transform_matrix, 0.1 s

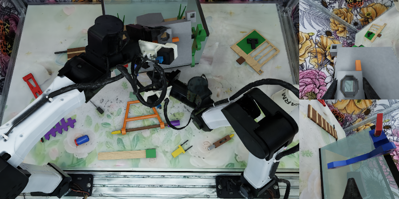R 357 14 118, 56 82 -7, 37 -18 91, 0. L 372 -20 310, 56 -78 -29, -58 -11 -81, 38. Camera -1 3 844, 34 2 -94, 1 -100 -2
right matrix: -0.738 0.373 0.562 0.357 0.538 -0.177 0.824 0.014 0.407 0.911 -0.069 0.118; gripper: 0.000
left matrix: -0.595 -0.579 0.557 0.372 -0.620 -0.110 -0.777 -0.020 0.511 -0.808 -0.293 0.310; gripper: 0.038

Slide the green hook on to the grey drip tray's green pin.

left matrix: -0.607 -0.555 0.568 0.381 -0.626 -0.106 -0.773 -0.031 0.489 -0.825 -0.283 0.303; gripper: 0.000
